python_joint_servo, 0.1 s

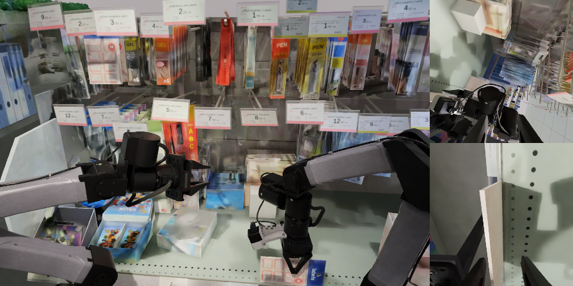R joints 48 82 51 -61 -2 -42, 137 -142 72, -6 0 -100, 100 0 -6, 41. L joints -57 36 36 -13 -7 -107, 181 85 285, 64 -73 -24, 34 -1 94, 35. Camera -484 -8 642, 92 9 -38, 10 -99 0
right.servo_j([0.844, 1.431, 0.899, -1.064, -0.027, -0.730])
right.gripper.move(0.041)
left.servo_j([-0.992, 0.629, 0.625, -0.229, -0.121, -1.864])
left.gripper.move(0.035)

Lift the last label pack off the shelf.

right.servo_j([0.846, 1.434, 0.906, -1.066, -0.009, -0.732])
left.servo_j([-0.986, 0.642, 0.626, -0.232, -0.116, -1.863])
left.gripper.move(0.036)
